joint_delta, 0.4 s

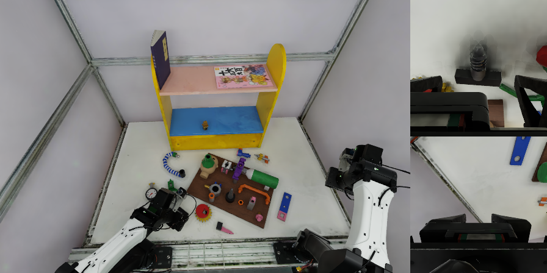R joints -31 61 68 -73 0 -4, 190 -423 219, 36 -22 -91, 48 88 -3, 41. L joints -30 50 18 -31 8 5, 162 184 32, 35 -35 -87, 61 79 -7, 87. Camera -118 62 877, 65 -1 -76, -3 -100 -2

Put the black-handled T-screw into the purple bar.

R498500500501500499499 L487547487565492490501
